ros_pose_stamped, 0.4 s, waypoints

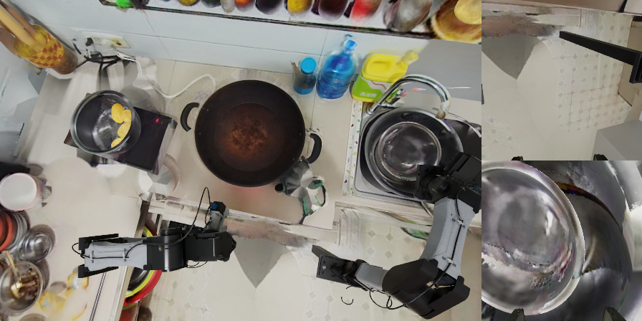R 345 -428 119, 32 -14 -94, -94 -11 -31, 52. L 31 129 218, 3 -39 -92, 7 -92 39, 42. Camera 131 29 1042, 17 13 -98, 20 -97 -10
right_pose: {position: {x: 0.3452, y: -0.4281, z: 0.1192}, orientation: {x: -0.727, y: 0.663, z: -0.168, w: 0.059}}
right_gripper: {position: 0.0518}
left_pose: {position: {x: 0.0306, y: 0.1295, z: 0.2181}, orientation: {x: 0.979, y: 0.038, z: 0.010, w: 0.199}}
left_gripper: {position: 0.0425}

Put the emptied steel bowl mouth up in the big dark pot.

right_pose: {position: {x: 0.3386, y: -0.4262, z: 0.1550}, orientation: {x: -0.725, y: 0.663, z: -0.172, w: 0.068}}
right_gripper: {position: 0.0520}
left_pose: {position: {x: 0.0307, y: 0.1293, z: 0.2184}, orientation: {x: 0.979, y: 0.038, z: 0.010, w: 0.199}}
left_gripper: {position: 0.0428}
